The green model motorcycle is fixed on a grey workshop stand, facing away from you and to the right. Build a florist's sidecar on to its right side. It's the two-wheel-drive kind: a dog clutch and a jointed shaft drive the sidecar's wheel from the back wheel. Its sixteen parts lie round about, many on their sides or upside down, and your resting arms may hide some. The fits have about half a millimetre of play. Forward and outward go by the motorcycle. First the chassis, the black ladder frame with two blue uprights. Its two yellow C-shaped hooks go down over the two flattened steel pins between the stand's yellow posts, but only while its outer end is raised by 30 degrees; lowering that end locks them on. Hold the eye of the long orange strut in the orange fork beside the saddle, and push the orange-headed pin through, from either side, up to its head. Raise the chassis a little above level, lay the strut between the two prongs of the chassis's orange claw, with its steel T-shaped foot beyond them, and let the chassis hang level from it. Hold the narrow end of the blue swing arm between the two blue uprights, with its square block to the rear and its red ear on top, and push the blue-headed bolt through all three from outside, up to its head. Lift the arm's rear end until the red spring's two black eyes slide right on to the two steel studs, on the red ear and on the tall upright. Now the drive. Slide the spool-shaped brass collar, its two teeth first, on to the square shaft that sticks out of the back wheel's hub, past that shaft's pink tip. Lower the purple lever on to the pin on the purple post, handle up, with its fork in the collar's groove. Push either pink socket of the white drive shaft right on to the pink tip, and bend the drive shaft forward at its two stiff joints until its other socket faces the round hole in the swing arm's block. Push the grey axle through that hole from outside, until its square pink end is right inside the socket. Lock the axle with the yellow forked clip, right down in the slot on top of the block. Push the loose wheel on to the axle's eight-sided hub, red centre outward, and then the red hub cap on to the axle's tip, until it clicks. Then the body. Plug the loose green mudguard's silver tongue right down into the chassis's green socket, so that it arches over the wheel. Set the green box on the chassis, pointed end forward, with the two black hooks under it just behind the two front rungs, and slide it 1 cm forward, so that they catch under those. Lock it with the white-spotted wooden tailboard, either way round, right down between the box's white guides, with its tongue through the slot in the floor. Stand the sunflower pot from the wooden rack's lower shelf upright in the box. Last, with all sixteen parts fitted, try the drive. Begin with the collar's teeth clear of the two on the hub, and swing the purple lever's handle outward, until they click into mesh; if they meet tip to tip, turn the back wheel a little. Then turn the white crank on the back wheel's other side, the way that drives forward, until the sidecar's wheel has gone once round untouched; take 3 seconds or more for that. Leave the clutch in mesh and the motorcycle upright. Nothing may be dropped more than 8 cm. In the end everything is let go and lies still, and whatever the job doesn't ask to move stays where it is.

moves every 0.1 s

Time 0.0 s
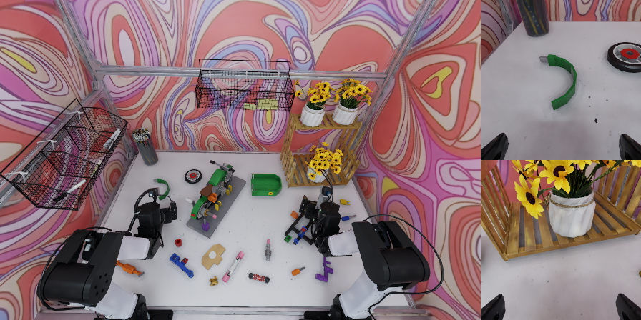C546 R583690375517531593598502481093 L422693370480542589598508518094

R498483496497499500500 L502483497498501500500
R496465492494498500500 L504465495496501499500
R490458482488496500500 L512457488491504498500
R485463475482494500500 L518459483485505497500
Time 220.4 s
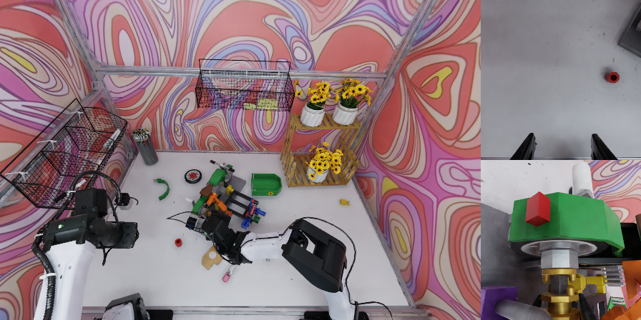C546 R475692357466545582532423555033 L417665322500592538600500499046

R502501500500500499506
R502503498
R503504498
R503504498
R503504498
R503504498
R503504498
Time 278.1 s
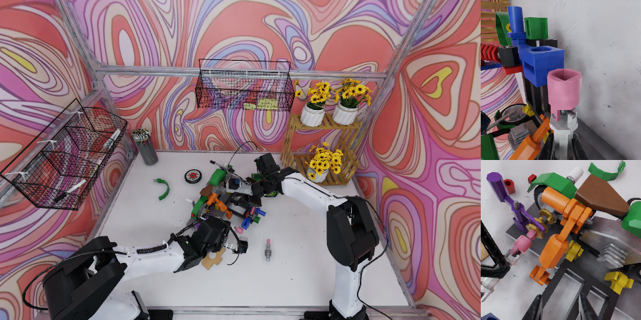C546 R498678363427568504493486599030 L493691346540558571472581449014

L497500501
L497500501
L496500502
L496500502
L496501501
L496501501
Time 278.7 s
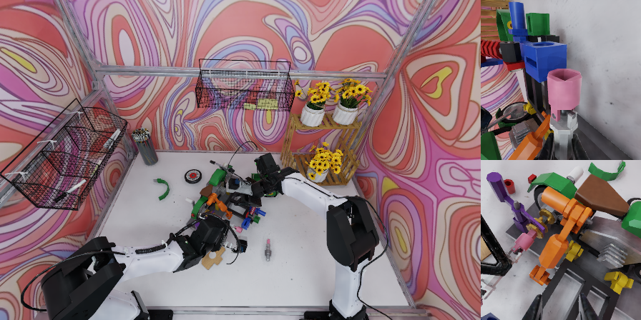C546 R498678363427568504493486599030 L492691347539558571472581449014

L496501502
L496501502
L496501502
L497501501
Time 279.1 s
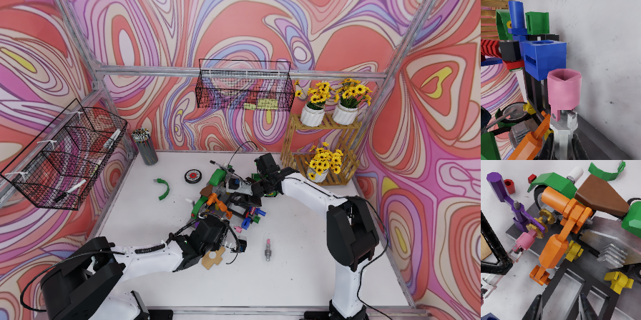C546 R498678363427568504493486599030 L492691347540558571472581449014

L497501501
L498501501
L497501501
L498501501
L498501500
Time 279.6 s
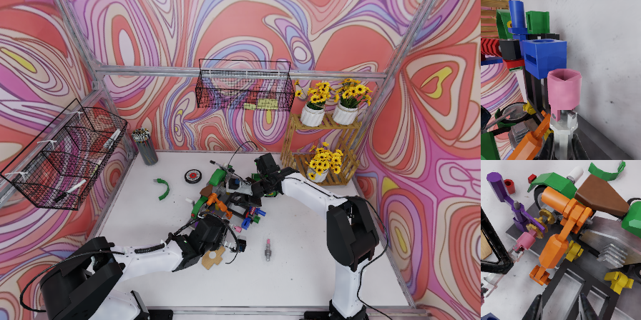C546 R498678363427568504493486599030 L491691347540558571472581449014

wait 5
L498501501
L497500502
L495501503
L494501504
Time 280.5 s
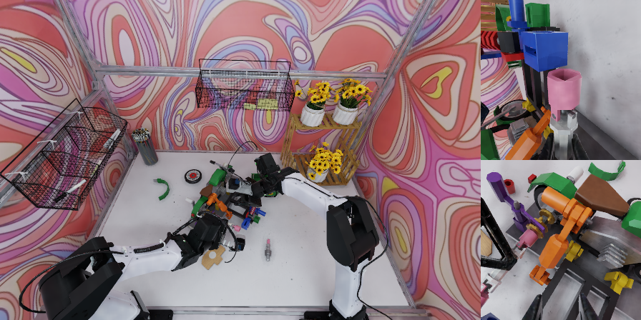C546 R498678363427568504493486599030 L490691348539558571473581449014

L496501502500500501490
L498501501
L498501501
L498501501
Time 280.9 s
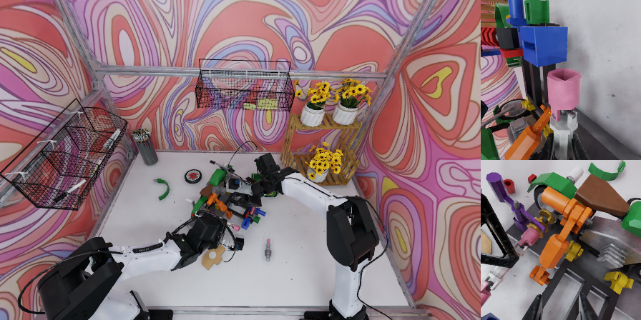C546 R498678363427568504493486599030 L489691348540558571472581449014

L498501501
L498501501
L498501501
L498501501
L498501501
L499501501
L499501501
L499501501
L499501501
L499501501
L499501501
hold
L500501500
L500501500500500500516
L500501500500500500516
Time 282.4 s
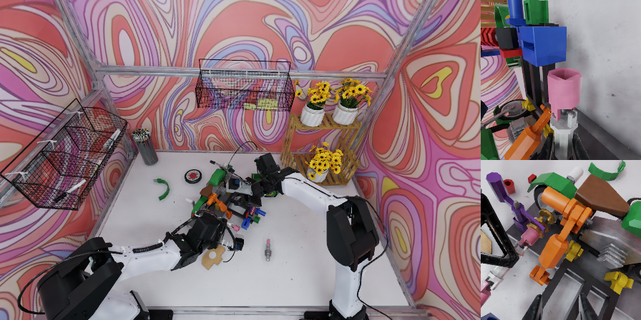C546 R498678363427568504493486599030 L489691348539558571472581449020

L500501500500500500513
L503501497
L505501496
L507501495499503499500
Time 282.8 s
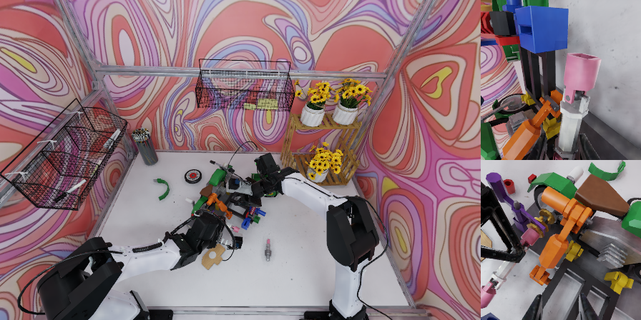C546 R498678363427568504493486599030 L487691349537558573472581449027

L507500496499503499500
L506500496499503499500
L505500497
L504500498
L504500498
L503500498
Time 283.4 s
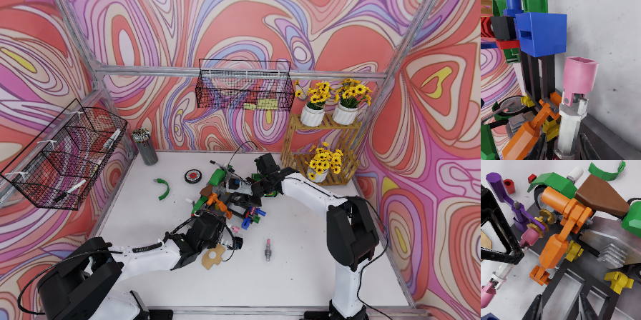C546 R498678363427568504493486599030 L488691349538558572472581449027

L502499499
hold
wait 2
L496498495499499501500
L492497490498499502500
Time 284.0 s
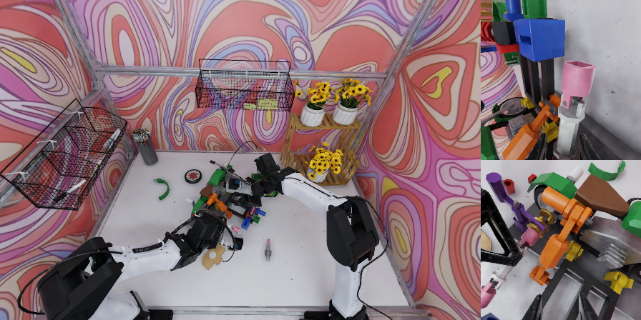C546 R498678363427568504493486599030 L488691348539559571471581449027

L487488481499499501500
L483478474
R505494495500504500514 L487483473502500497505
R510490491500508501514 L492494476504502496505
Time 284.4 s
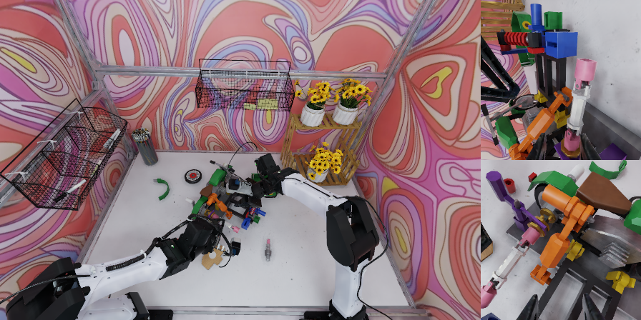C546 R498679362427568504493487599037 L487683342543555572473583452028

R515488485501516503507 L496511482505503496500
R515480485504521505500 L501513489507503494500
R512478487507525507500 L508499497511504490500
R508480490508527508500 L513489503514505487500
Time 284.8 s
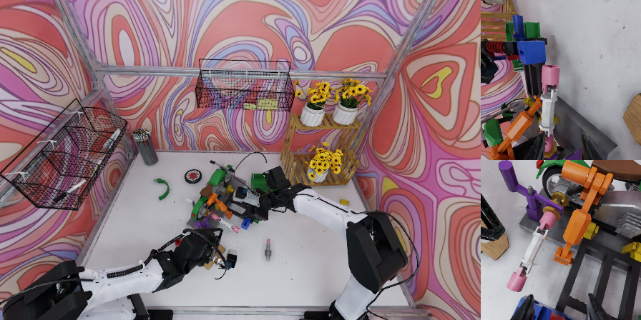C546 R505680352429568515512490599043 L486690336548552571474586456030

R506485491507528508500 L514487504514505488500
R507487494507529508500 L513488503513505489500
R508487496508530509500 L512488502511505490500
R509487496508530509500 L510488502510504491500
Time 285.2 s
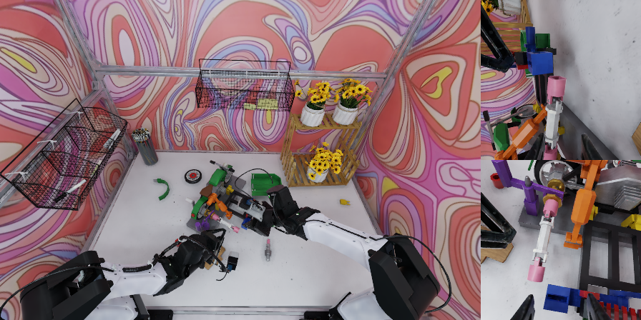C546 R508683344433567533535489593043 L489690336555542573479591464030

R510487496508531509500 L509489501510504491500
R510486496508531510500 L508491501509504492500
R511487496508532510500 L507493500508504493500
R513489496507532510500 L507491501508504493500
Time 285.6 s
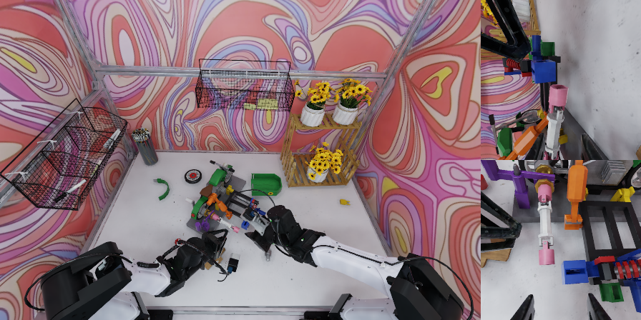C546 R511686337442564550557488581043 L491691336559535572482593469030

R514490496507533511500 L506491501508503493500
R516490496507533511500 L505492501508503493500
R516491495507534511500 L504493502508503494500
R517491495508534511500 L504492502508503494500
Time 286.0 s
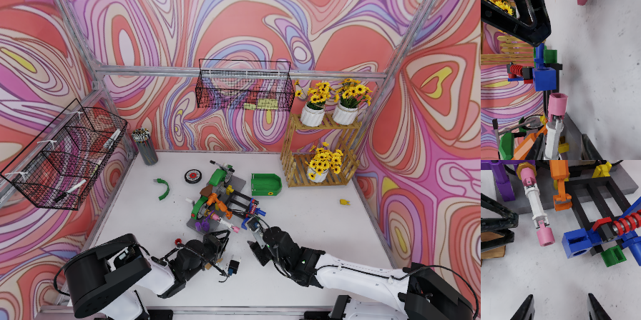C546 R515689330454562564575488565043 L493692336563530571485595473030

R518492495508535511500 L506495504506502495500
R520494494507535511500 L507499506504501497500
R522495494507536512500 L505498505503500498500
R524501492506536510500 L504494505504500498500
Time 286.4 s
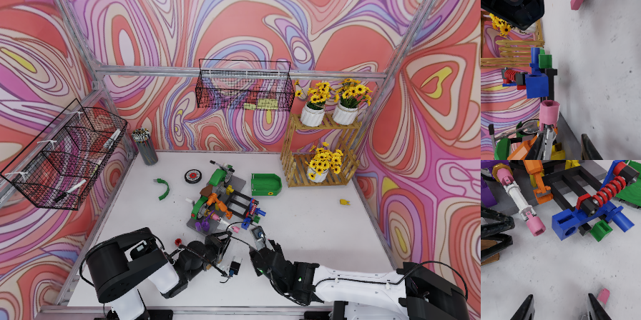C546 R517690325469557576590492543043 L495695336564529571485595474030

R526506490506535508500 L502490505504500497500
R526506490506535508500 L501491505504499498500
R523502491507535509500 L501493504503499498500
R519498493508533510500 L501494504503499498500
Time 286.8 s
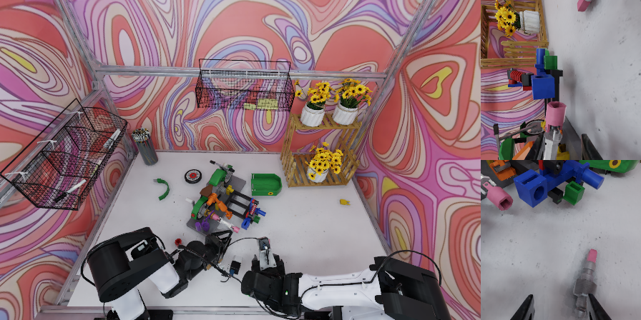C546 R522697319491557581598493516043 L495693337565527571487596476030

R516495496509526509500 L500495504
R517496498509520507500 L500497502
R515496500509514506500 L499497502
R510497501508511505500
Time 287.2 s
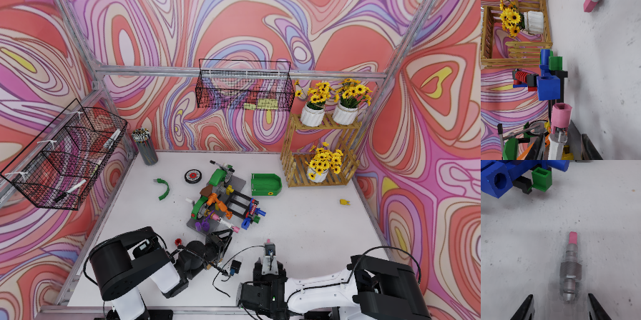C546 R527700317503556583600498498043 L496692337566525571488597478030

R505496501508508504500
R504496501507506503500
R502494501507505502500
R501494501508505502500
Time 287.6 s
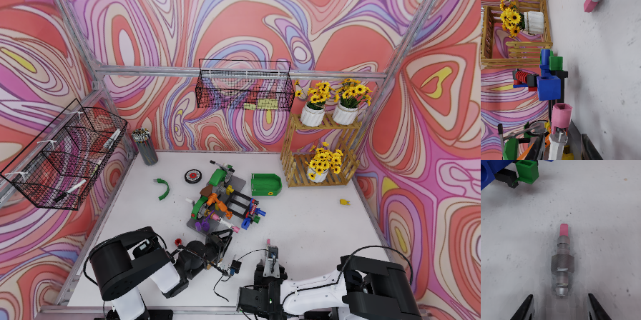C546 R528703316507556583600500491043 L496692337566525571488597478030

R501495501508504502500
R500493502508503501500
R500489503507502501500
R499488504507501500500
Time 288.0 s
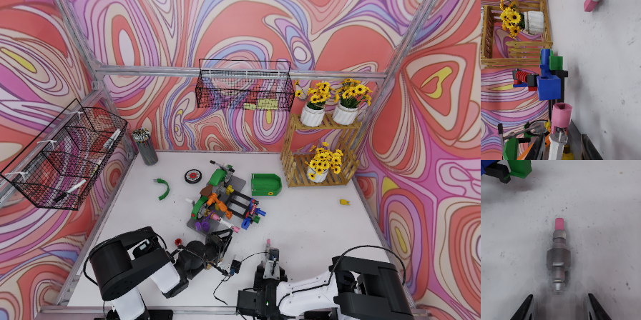C546 R529705315509555583599501488043 L496692337565525571488597478030

R498487504507500500500
R498487504507500500500
R498487504507500500500
R498489504506500500500
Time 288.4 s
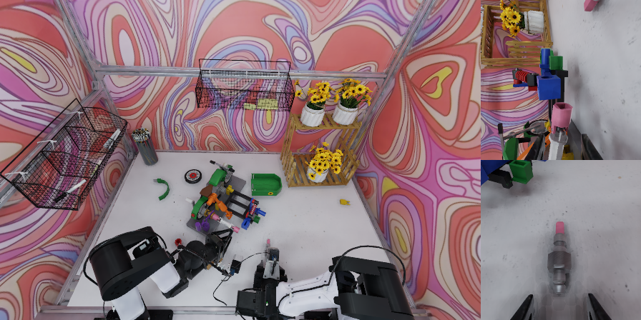C546 R529703315509553584599501488043 L496692337565525572488597478030

R499491503505500500500
R500495502503500500500
R500497501
hold
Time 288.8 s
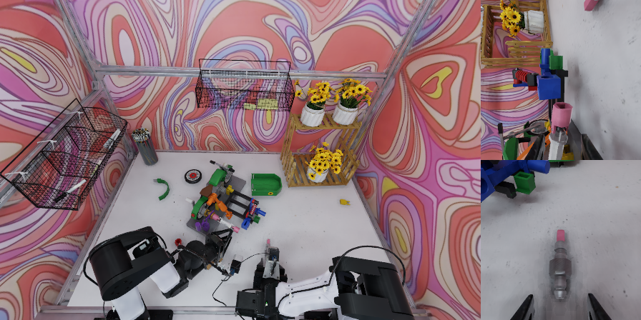C546 R529702316510550586599501488043 L496692337565525572488597478030

hold
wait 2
R499503506
R498506512
R498507512
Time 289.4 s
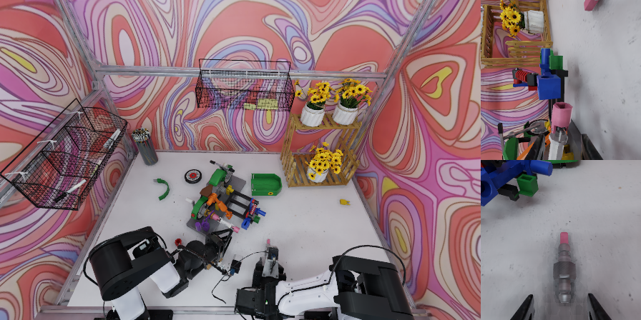C546 R528702318509550586599503488043 L496692337565525572488597478030

R501509513
R502510511
R503511511
R503512510
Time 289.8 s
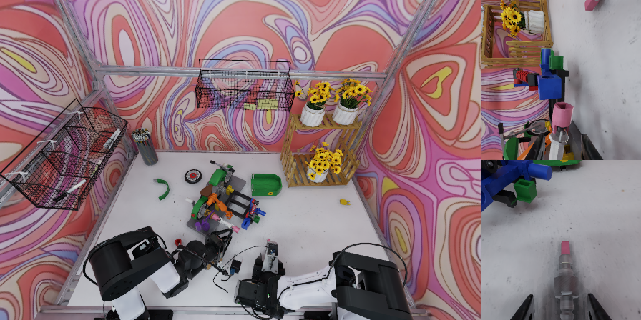C546 R528702321509549587599503488043 L496692337565525572488597478030

R503512508
R504513507498499498500
R506514507498499497500
R506514505498499497500
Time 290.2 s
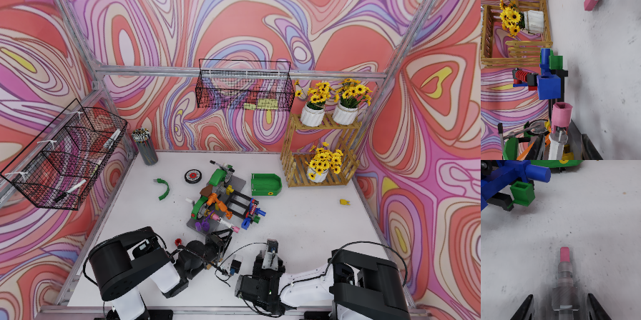C546 R529703324509548587599503488043 L496692337565525572488597478030

R505512503498499497500
R503510501497499498500
R503509500497499498500
R504510500497499498500
